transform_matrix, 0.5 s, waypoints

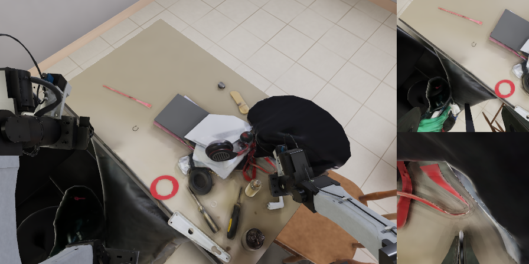R 284 -207 17, 36 6 -93, 21 -98 2, 6. L 272 349 305, 47 -1 -88, 0 -100 1, 92. Camera 25 44 847, 44 2 -90, 8 -100 2
right matrix: 0.907 0.212 0.364 0.284 0.202 -0.977 0.064 -0.207 0.369 0.016 -0.929 0.017; gripper: 0.006
left matrix: 0.883 -0.005 0.469 0.272 0.002 -1.000 -0.014 0.349 0.469 0.014 -0.883 0.305; gripper: 0.092

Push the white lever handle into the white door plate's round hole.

right matrix: 0.821 0.402 0.406 0.252 0.388 -0.914 0.121 -0.189 0.419 0.059 -0.906 0.157; gripper: 0.000
left matrix: 0.865 -0.183 0.467 0.238 -0.052 -0.959 -0.279 0.276 0.499 0.217 -0.839 0.285; gripper: 0.084
